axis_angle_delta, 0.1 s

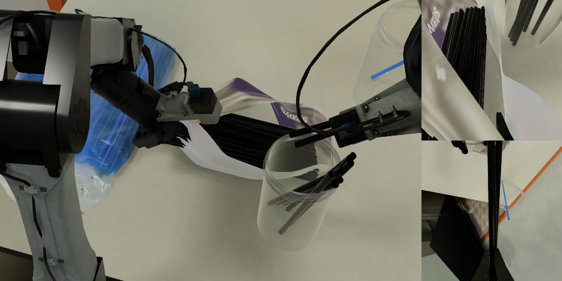R 269 -106 350, 63 -5 -77, 65 58 50, 7. L 315 183 64, 7 -70 -71, -100 -5 -6, 13. Camera -122 10 752, 54 18 -82, 31 -95 0

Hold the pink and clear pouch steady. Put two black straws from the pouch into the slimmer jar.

right position: 0.4 0.2 -0.7; rotation: -0.93 0.24 -0.27 1.7; gripper: 0.2
left position: 0.0 0.0 0.0; gripper: 1.2
